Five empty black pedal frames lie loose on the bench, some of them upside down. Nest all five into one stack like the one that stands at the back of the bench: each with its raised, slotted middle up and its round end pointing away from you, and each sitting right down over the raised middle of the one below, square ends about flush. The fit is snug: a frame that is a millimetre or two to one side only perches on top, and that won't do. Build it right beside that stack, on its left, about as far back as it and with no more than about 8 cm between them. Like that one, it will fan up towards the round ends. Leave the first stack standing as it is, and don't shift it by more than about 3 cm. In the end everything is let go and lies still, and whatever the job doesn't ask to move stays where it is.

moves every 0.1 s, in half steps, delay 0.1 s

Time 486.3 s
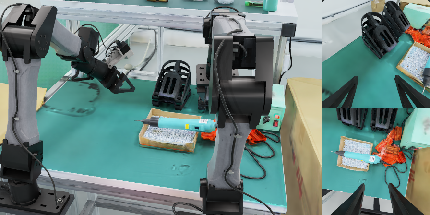C530 R539623472502591541600499498055 L477643531570560539549499413084

done
